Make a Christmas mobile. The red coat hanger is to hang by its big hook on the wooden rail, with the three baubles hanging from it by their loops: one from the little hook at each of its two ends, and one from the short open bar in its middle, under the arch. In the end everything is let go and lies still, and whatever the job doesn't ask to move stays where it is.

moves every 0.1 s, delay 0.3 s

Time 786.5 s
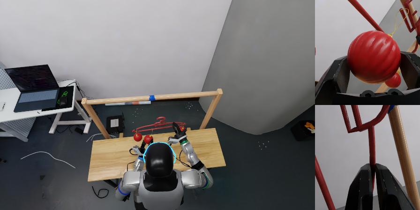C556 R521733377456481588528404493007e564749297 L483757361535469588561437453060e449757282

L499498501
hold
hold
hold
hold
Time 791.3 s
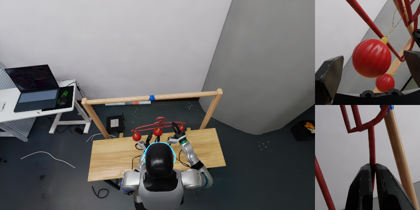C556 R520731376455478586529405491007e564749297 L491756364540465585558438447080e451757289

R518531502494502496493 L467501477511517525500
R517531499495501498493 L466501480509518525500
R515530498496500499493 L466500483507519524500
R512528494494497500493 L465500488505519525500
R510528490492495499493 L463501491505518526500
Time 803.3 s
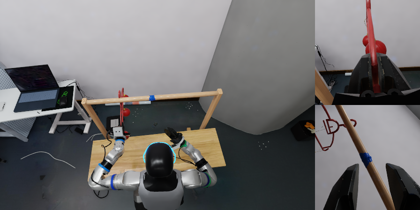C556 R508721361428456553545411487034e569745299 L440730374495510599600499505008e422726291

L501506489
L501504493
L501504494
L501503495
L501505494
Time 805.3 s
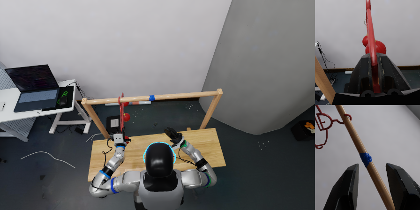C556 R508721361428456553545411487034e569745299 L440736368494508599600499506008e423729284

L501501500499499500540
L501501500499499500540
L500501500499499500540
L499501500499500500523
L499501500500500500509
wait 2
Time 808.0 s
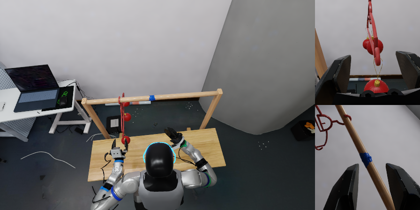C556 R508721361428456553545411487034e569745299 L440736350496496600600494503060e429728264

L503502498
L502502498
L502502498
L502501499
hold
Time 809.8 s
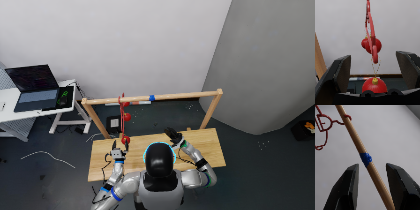C556 R508721361428456553545411487034e569745299 L441737350497496600600493502060e430728263

done
